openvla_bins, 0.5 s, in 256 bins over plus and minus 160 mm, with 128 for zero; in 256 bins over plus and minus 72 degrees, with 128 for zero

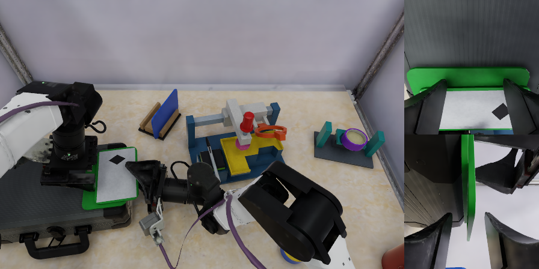R -174 93 692, -99 -10 3, 3 -59 -80, 38. L -269 95 671, -29 61 73, -17 -79 59, 69. Camera 719, 2 -61 -79

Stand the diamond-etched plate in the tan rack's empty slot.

128 129 127 128 128 128 0 128 128 128 128 128 128 205
